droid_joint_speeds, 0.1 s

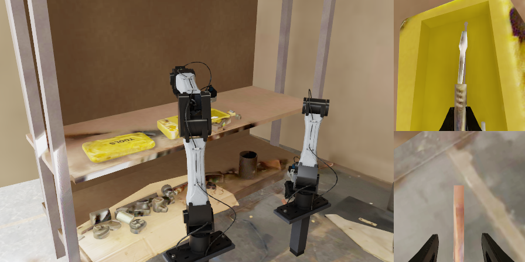R joints -49 124 20 41 -16 -21, 211 -397 76, 49 -15 -86, -40 -91 -7, 50. L joints -21 108 115 -67 25 67, 395 -11 465, 27 -56 -79, -95 -2 -32, 13. Camera -717 660 932, 80 -48 -37, -51 -86 0

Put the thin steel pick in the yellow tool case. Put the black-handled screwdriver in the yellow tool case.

[0.00, -0.03, -0.01, -0.02, 0.00, 0.00, 0.45, 0.00, -0.04, -0.15, 0.12, 0.02, 0.00, 0.89]
